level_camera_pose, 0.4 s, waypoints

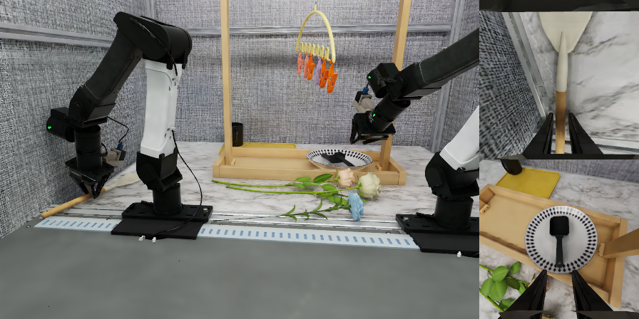R 342 218 926, -20 70 69, 97 5 23, 37. L -393 327 811, -19 95 27, 88 28 -38, 23. Camera 344, 0 28 96, 100 1 0
R585555481480570569597505523037 L402582453481595527588528462023

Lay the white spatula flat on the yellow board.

R585555482480570569597505523037 L402582453481595527588528462000
